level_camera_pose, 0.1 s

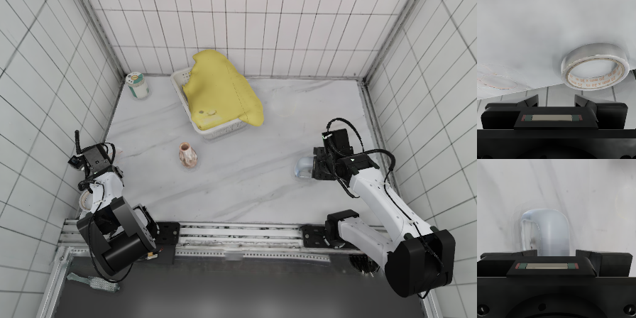R 266 773 424, -6 85 53, 5 -53 85, 52. L -476 817 371, -58 77 26, -41 0 -91, 47. Camera 887, 0 87 49, 100 0 0
R567693356494585553505447585052 L381704343442577526459500409047

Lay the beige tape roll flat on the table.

R567693356494585552505448585085 L377704345437571530462505408046
